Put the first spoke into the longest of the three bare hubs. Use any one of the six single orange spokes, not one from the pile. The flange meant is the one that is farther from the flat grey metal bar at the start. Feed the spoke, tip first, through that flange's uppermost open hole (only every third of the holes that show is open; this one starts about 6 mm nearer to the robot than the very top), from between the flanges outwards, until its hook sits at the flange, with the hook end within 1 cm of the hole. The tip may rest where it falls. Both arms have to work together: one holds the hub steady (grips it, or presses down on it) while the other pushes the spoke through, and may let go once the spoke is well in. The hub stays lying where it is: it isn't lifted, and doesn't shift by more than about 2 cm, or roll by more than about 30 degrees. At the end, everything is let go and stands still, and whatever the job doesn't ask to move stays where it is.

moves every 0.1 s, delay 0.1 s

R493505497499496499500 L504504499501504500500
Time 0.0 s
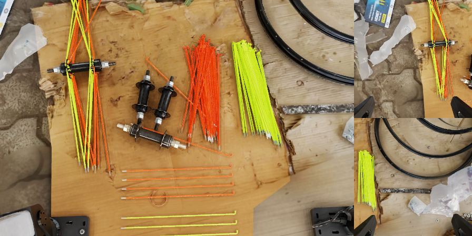C571 R614623326498587550600499505095 L411623317495587549600503505095

R486510493498492498500 L508508498502509501500
R476517488497486496490 L514512497503515502500
R470518484497482494490 L520511497506520502500
R477512488499485494495 L518505499507518501500
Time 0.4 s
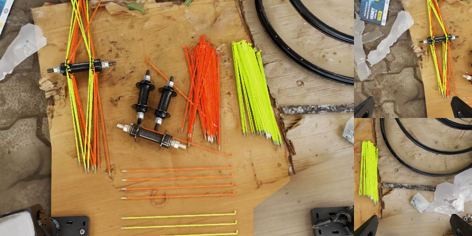C571 R607629322493590543598499518085 L413629316498588548600504496095

R477512489500485494494 L520506500508520501500
R476515489500484493494 L521507501508522501500
R479513490500485494500 L520507501507520501500
R478513490500485494493 L522507501507521501495
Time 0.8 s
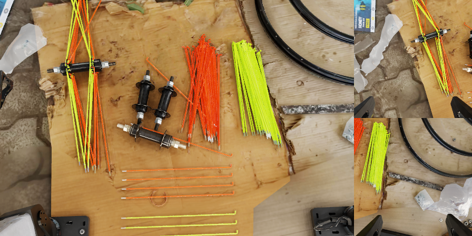C571 R598635317490592538593495536080 L417633315506586550597506479095

R476514490500484494493 L523508501508523501495
R479513491499486495500 L520507500507520500500
R478514490499485495493 L521507499507521500500
R476516490499484494493 L523507500508523500500
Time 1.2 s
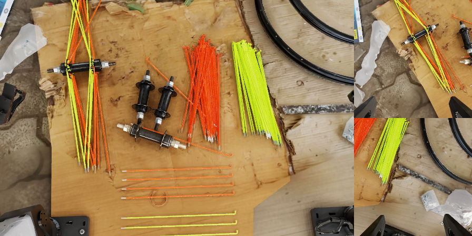C571 R591640314489594533586493550070 L422637314513585551592509462090

R479514490499486495500 L521507499507520500500
R477515490499485495493 L523507499507521500500
R476516490499485495493 L524508499508522500500
R479515491500486495500 L521506499507520500500
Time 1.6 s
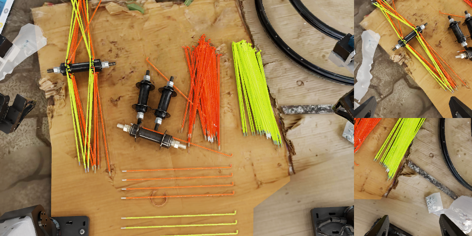C571 R582646309488595527575491565060 L427642313521583551583512446090

R477517490499485495494 L522508498507521500495
R475519491498485495494 L523508498508523500495
R478516493498487495500 L522507497507520499500
R476519491497485495493 L523507497507521499500
